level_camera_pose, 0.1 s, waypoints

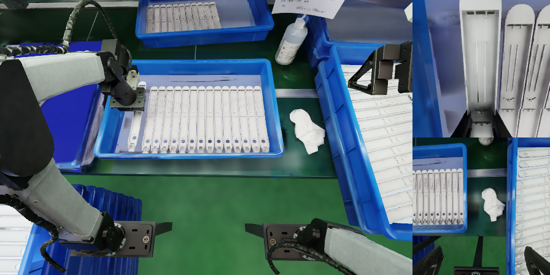R 298 256 209, -1 89 45, 100 3 -2, 93. L -239 544 343, 1 98 17, 100 -1 0, 25. Camera 588, -1 92 39, 100 1 0
R574564302499589545600503498093 L440636336501598517600499500025

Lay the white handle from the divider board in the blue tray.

L440641336500599516600500501014
